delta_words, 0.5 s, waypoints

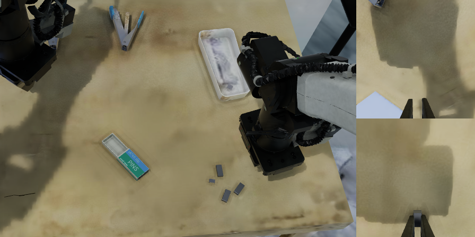R 239 689 340, 13 99 4, 32 0 -95, 8. L -152 642 428, 2 100 4, 84 0 -55, 11. Camera 703, 12 85 51, 99 -14 0

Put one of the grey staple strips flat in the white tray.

R left 1 up 33 near 4 tipnear 1 close 7 L tipaway 0 close 1
